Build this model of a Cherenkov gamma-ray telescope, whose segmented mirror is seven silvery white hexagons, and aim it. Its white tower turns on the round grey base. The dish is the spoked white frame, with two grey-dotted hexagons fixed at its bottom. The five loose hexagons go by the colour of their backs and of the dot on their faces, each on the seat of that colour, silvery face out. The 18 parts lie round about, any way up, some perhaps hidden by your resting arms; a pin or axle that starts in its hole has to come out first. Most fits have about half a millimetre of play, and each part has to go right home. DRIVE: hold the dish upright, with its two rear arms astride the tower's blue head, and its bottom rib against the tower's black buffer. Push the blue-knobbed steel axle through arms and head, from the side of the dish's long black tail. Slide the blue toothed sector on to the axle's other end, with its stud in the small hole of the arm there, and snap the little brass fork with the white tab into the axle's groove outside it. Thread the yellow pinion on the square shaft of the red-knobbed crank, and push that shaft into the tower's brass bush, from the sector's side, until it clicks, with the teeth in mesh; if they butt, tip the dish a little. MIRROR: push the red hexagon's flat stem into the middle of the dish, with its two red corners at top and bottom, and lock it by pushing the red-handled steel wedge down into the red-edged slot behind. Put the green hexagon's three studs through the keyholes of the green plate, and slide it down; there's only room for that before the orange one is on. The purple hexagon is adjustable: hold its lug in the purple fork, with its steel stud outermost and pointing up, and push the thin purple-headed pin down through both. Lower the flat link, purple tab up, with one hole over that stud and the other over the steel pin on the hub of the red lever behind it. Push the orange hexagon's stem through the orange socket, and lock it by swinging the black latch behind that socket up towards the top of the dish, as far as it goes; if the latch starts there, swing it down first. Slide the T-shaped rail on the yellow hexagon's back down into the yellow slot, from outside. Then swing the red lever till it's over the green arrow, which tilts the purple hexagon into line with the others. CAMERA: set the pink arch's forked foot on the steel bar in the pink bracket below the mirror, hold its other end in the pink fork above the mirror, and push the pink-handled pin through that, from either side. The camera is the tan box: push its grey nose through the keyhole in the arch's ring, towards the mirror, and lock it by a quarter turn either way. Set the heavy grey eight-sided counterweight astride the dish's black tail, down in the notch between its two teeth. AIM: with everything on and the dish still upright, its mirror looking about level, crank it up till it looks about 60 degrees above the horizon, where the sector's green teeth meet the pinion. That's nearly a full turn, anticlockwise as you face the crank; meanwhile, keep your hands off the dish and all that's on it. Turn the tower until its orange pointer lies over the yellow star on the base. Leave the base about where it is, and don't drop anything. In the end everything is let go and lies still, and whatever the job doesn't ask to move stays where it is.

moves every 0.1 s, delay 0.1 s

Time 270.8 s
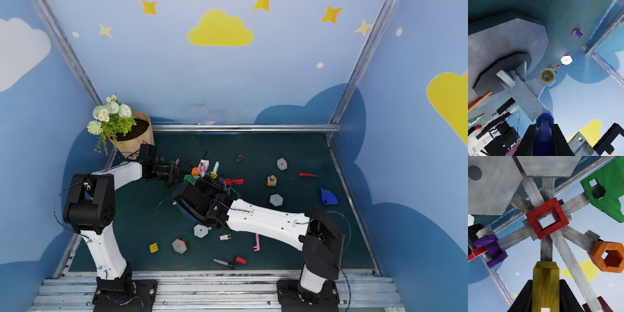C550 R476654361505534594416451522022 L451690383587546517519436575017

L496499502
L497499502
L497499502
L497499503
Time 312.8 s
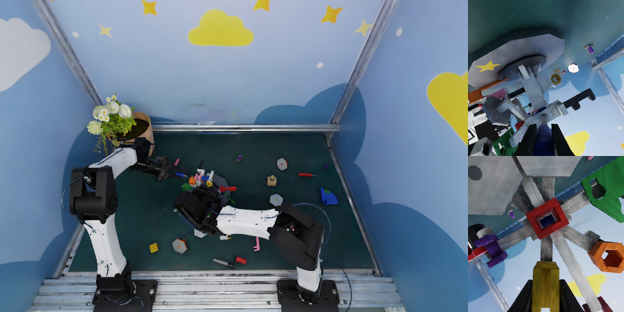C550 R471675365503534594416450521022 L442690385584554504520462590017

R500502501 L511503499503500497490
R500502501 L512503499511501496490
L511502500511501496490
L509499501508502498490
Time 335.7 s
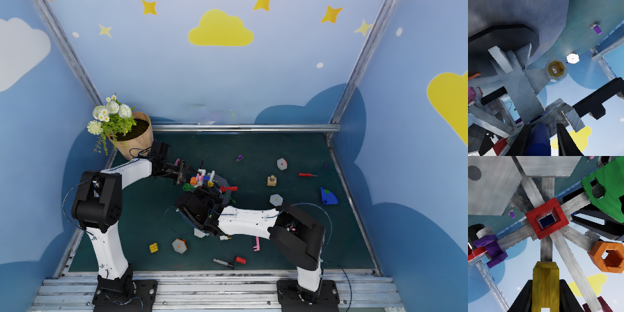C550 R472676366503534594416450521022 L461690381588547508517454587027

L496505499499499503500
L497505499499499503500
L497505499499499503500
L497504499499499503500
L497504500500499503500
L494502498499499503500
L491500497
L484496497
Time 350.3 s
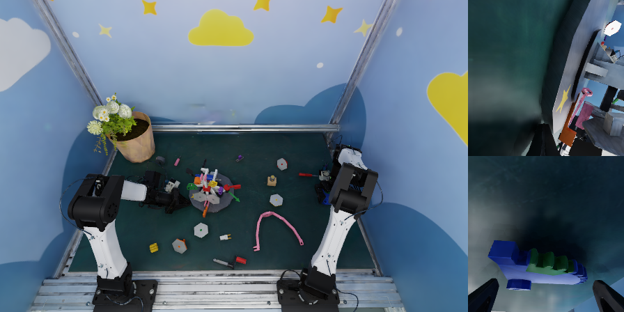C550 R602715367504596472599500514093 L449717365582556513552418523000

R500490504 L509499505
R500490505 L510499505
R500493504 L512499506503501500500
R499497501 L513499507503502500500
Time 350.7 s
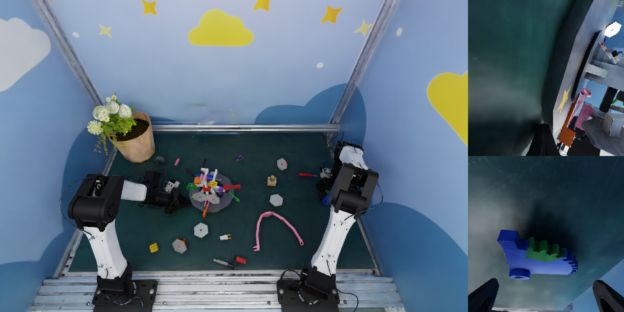C550 R602712369505596473599499513093 L449717365582556513551418525000

L515500507504502501500
L516500508505503501500
R499501501 L516500508505503501500
R499501501 L516500508506504501500
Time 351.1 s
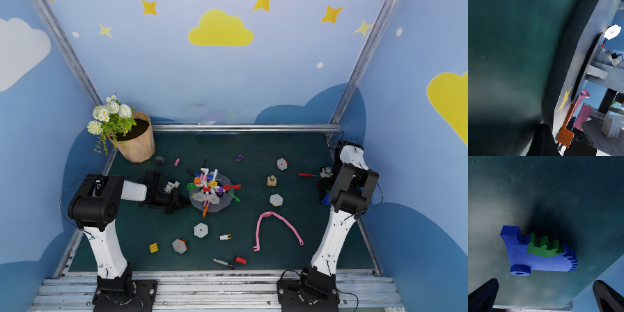C550 R602712368504596472599499513093 L449717365582556513551418528000

R499502501 L516500508507504501500
R499503500 L516500508507504501500
R499503500 L516499508507504501500
R500503499 L516500508507504501500
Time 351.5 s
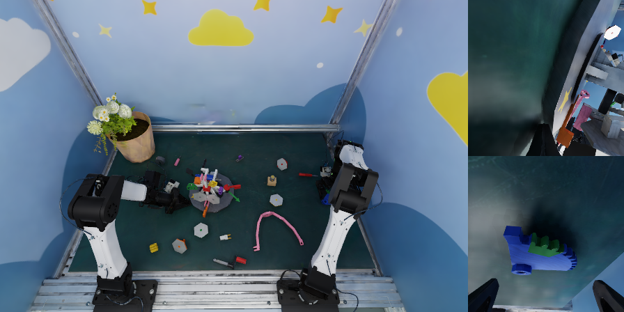C550 R602711369505596472599499514093 L449717365582556513551419529000

R500503500 L516500508507504501500
R500503499 L516500508507505501500
R500503499 L515500508507505501500
R500503499 L516500508507505501500
R500503499 L516500508507505501500
R500503499 L516499508507505501500
L516499508507505501500
L516500508507505501500
L516500508507505501500
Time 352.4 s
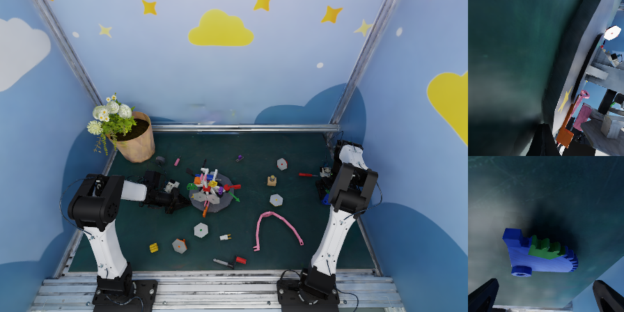C550 R602712369504596472599499513093 L449717365582556513551419529000

R500504500501501499500 L517499509507504501500
R501508501 L519499510507504501500
R500512500 L520499510507504501500
R500514499 L521499511508505501500
R500512498 L520499511508505501500
R500510498 L520499511508505501500
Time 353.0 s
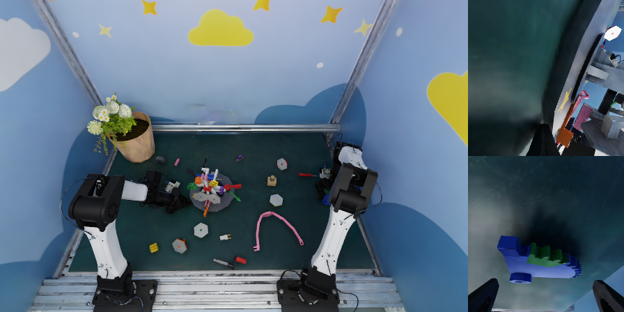C550 R602714368504596472599499513093 L450717366582556512551419529000

R500509498 L520499512508504501500
R500509497 L520499512508504501500
R501505499 L520499512508504501500
R502502501 L521499513508504501500
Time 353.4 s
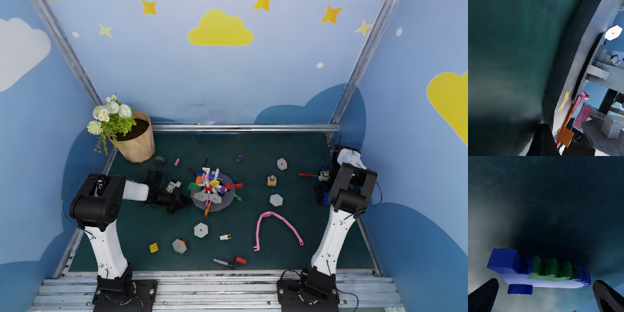C550 R601717367504596471599500513093 L451717366582556512551419529000

R502500502 L521499513508504500500
L522499513508505500500
L520499513509505500500
L518499512509504501500
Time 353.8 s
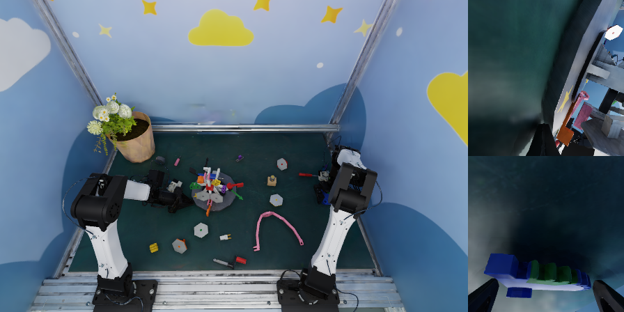C550 R601717367504596472599499513093 L452717366582556511551419530000

L517499512509504501500
L516499512509504501500
R501497501 L516499512509504501500
R501497501 L516499512509504501500
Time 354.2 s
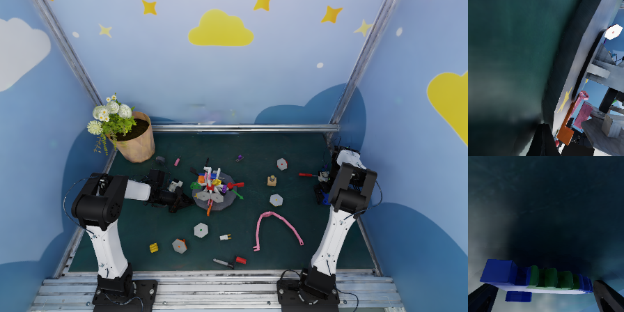C550 R601718367504596472599499513093 L452717366582556511551419529000

R500497501 L516500512509504501500
R500497501 L516500512509504501500
R500497501 L516499512509504501500
R501497501 L516499512509504501500
R500497501 L516499512509504501500
R500497500 L516500512509504501500
R500497500 L516499512509504501500
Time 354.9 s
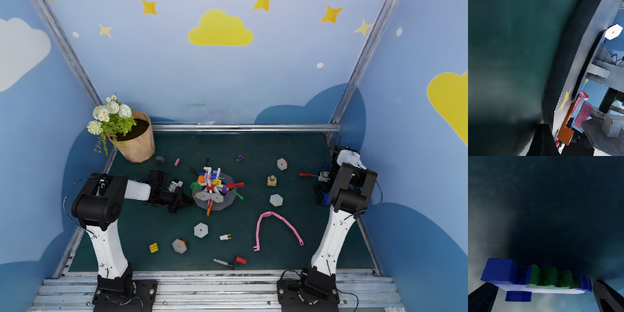C550 R601718367505596472599499513093 L452717366582556511551419529000

L516499512509504501500
L516500512509504501500
L516500512509504501500
L516499512509504501500
R500501499499500500460 L512499508506503501500
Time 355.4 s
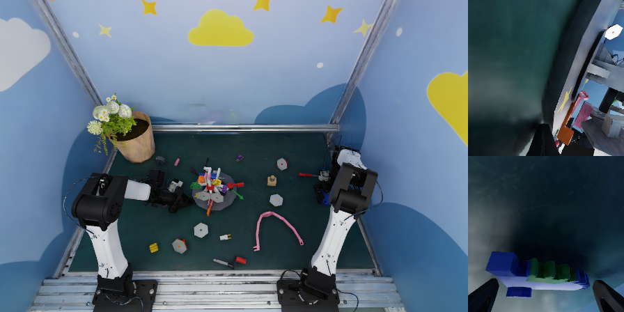C550 R601717367505596473599498513093 L452717366582556511551419529000

R500501499499500500460 L508500504503502500500
R500501499499500500460 L502500500501501500500
R500501500499500500460 L497500497499501500500
R499497499499500500460 L494498496500500500500
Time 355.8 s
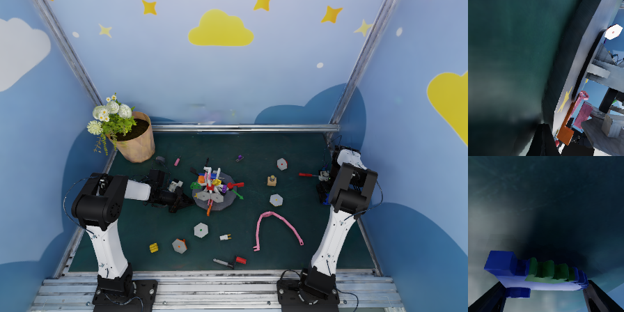C550 R601717367505596473599498513073 L452717366582556511551419529000

R499494498498500501460 L490495496
R500494498 L491495496
R500491500 L493495496
R500490501500500500490 L494495498
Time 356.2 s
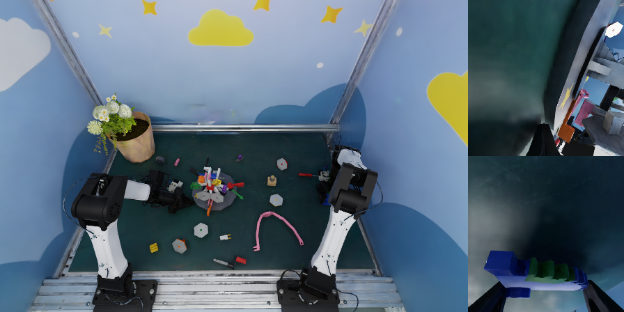C550 R601716367504596471599499513073 L452717365583555510551419529000

R500489502 L494495498
R501487502 L494495499
R501485503 L494495499
R501485503 L495496500
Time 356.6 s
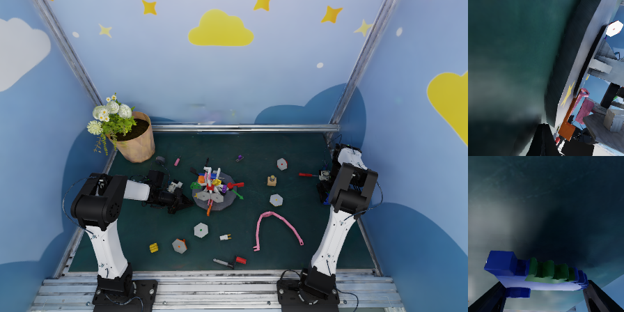C550 R601715367504596471599500513073 L452717365583555510551419529000

R501488502 L497496502
R501490501 L499496504503500501500
R501492501 L500497504503500500500
R501492502 L500498504
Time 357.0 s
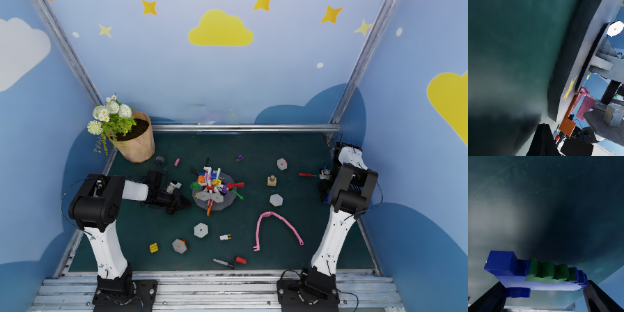C550 R601713367504595470599500513073 L451717364582556509551419530000

R501492503 L500499503
R501492503 L500499503
R501493503 L500499503
R501495501 L500499502
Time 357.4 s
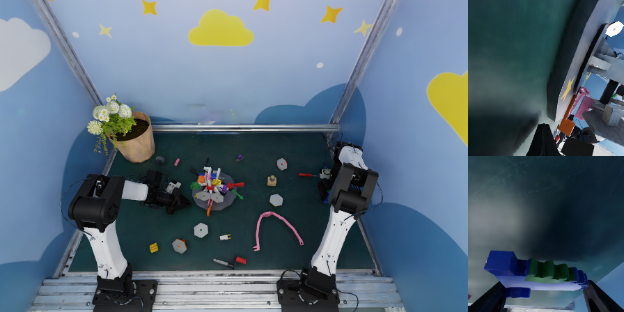C550 R601712367504596471599499513073 L450716364582556510551419530000

R500498501 L500499502
hold
hold
hold
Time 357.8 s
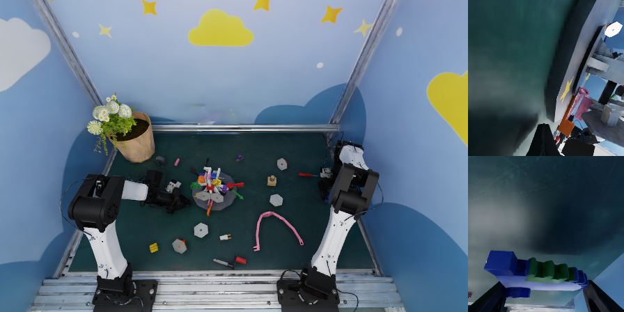C550 R601711367505596472599499513073 L450716365582556511551419529000

R500502500
R500502500
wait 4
R495493501500498501490 L500487504500499498500
R491483501500497502490 L499474508499499496500
R477471510503493505490 L497456523500497491500
R464462518507488508490 L497443535501495486500
R447456525511483512490 L498441543501494483500
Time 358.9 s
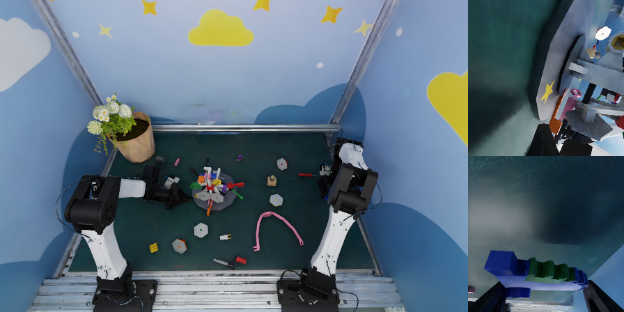C550 R599707369504596473599500515073 L449709370584553514548416527000

R436454528513481515490 L501445544500494483500
R430456526514480518490 L510456534499496485500
R428460524514480520490 L518468525500499487500
R426462520514481522490 L522486509498500491500
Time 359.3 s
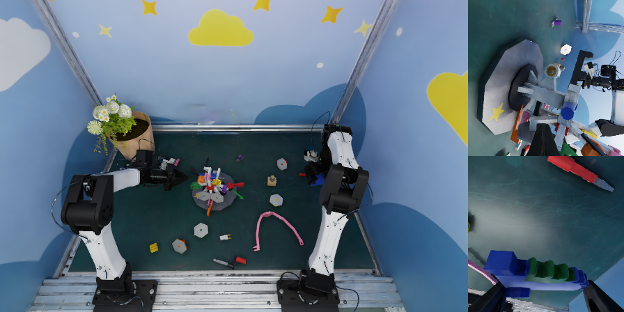C550 R581693380497599487594507534073 L449692384589540523534409525000

R425462520515481524490 L524496501497501495500
R422461519516481527490 L520501498497502497500
R420460518517481530490 L513504497497502498500
R418462519517483535490 L506506498497501498500
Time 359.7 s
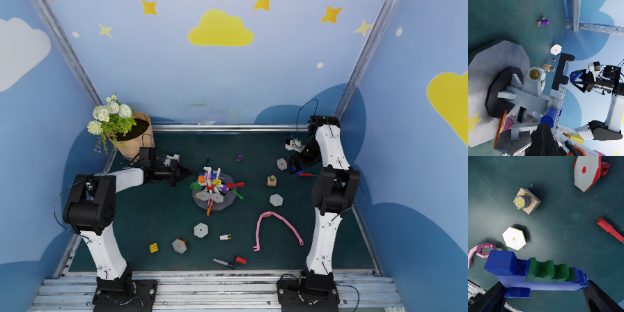C550 R559683387478598499583519553073 L454689386591536523530408525000

R416462520516484540490 L504506498497500499500
R421473523514485544490 L504506498497500499500
R426485526512487547490 L504507497497501499500
R431513522506487547490 L504507497
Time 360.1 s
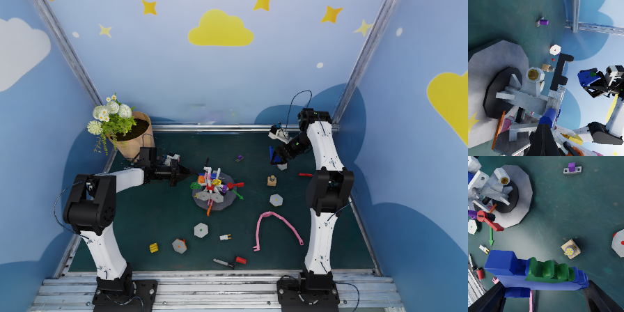C550 R536672392446584507564536567073 L454688386591535523529408525000

R433535518501488545490 L503507497
R432547502497487539490 L503506497
R431547492497487535490 L502503498
R436536484498488528490
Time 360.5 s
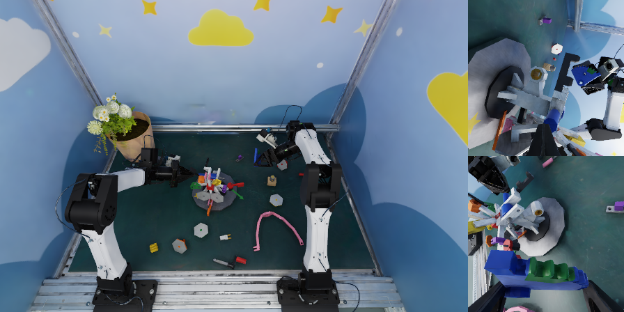C550 R518683393419558497540559571073 L454690386591535522529408527000

R442527482499490524490
R453519484500493519490
R461515487499495515490
R470510493499497511490
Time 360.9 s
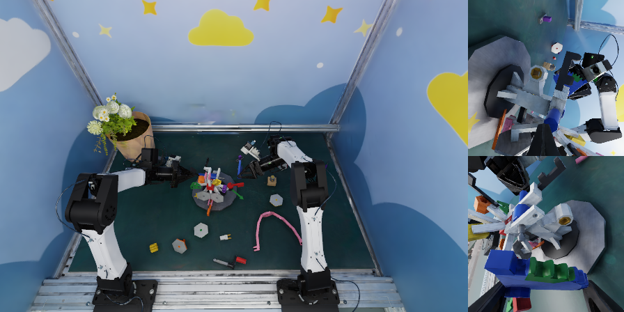C550 R500692386411543485521567571073 L455690385591535521529408527000

R476504498499498509490
R479503500499499507490
R480504500498500506490
R485505500498500506490
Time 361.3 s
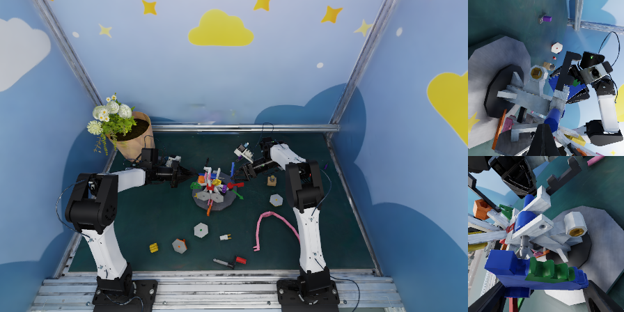C550 R493693385410539483516567572073 L455690385591535521529408527000

R490505499498500505490
R494503499499500505490
R496503499498500505490
R497503498498499505490
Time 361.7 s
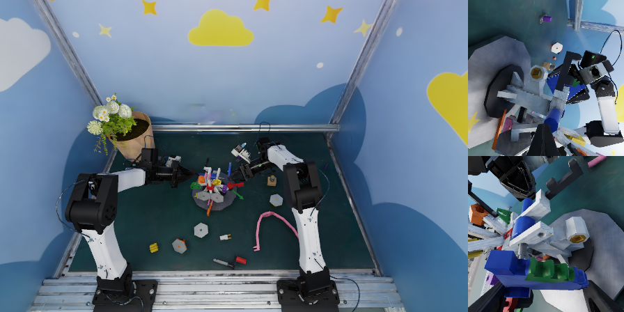C550 R491693385409539484516568572073 L455690385591535521529408527000

R497502498499499505490
R497503498499499504490
R498505498499499503490
R499506499
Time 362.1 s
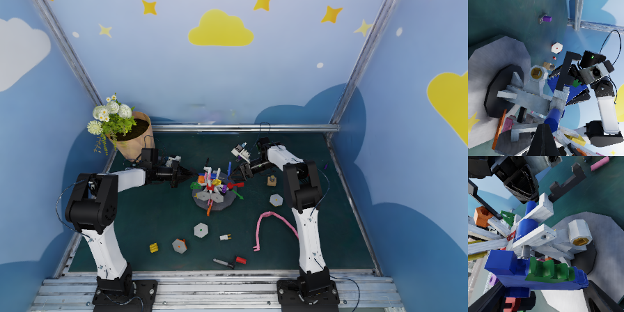C550 R491692385408536483514569571073 L455690385591535521529408527000

R499505499
R500503499
hold
hold
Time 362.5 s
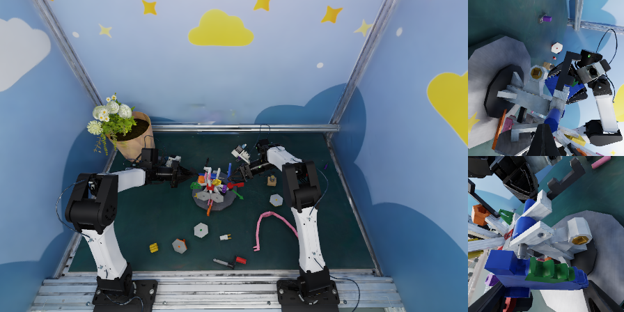C550 R490694385408534482513570571073 L455690385591535521529408527000

hold
R498500499 L503499500
R497500498 L506499500
R496500498 L508499499
